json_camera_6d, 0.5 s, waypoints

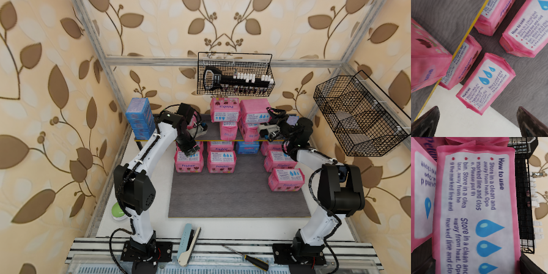R 291 -105 877, -58 -65 50, 2 -62 -78, 70. L -79 39 848, 13 37 92, 56 73 -38, 92. Camera 882, 0 -64 -77
{"right": {"position": [0.291, -0.105, 0.877], "rotation": [-0.816, 0.444, -0.372, 0.021, -0.619, -0.785], "gripper": 0.070}, "left": {"position": [-0.079, 0.039, 0.848], "rotation": [0.816, -0.568, 0.110, 0.562, 0.735, -0.380], "gripper": 0.092}}

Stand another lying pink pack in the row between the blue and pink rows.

{"right": {"position": [0.293, -0.104, 0.855], "rotation": [-0.820, 0.430, -0.378, 0.020, -0.638, -0.770], "gripper": 0.029}, "left": {"position": [-0.086, 0.005, 0.829], "rotation": [0.595, -0.802, 0.051, 0.785, 0.566, -0.251], "gripper": 0.093}}
